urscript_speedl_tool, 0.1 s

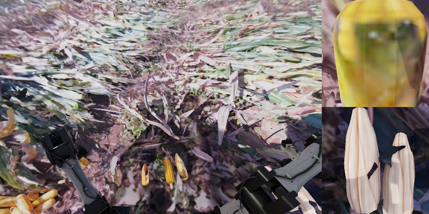R 525 615 223, 23 97 2, 97 -23 -4, 68. L -530 933 439, -1 100 -5, 54 5 84, 50. Camera 1023, -1 71 71, 100 1 0

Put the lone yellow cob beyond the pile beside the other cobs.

speedl(in_tool([0.000, 0.000, 0.000, 0.00, 0.00, 0.00]), a=5) # right
rq_move(68) # right
speedl(in_tool([-0.080, 0.053, -0.038, -0.01, 0.01, 0.72]), a=5) # left
rq_move(146) # left
